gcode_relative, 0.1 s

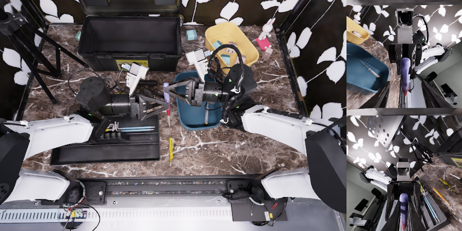R 267 -5 235, 5 100 2, 66 -2 -75, 15. L 238 8 210, 2 -100 2, -66 0 75, 64. Camera 0 0 700, 38 -3 -93, -1 -100 3

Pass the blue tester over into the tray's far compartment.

T1 G91 G1 X-0.1 Y-0.4 Z-0.3 A0.0 B0.0 C0.0 S0.0
T2 G91 G1 X0.0 Y0.0 Z0.0 A-0.1 B0.0 C-0.3 S65.0
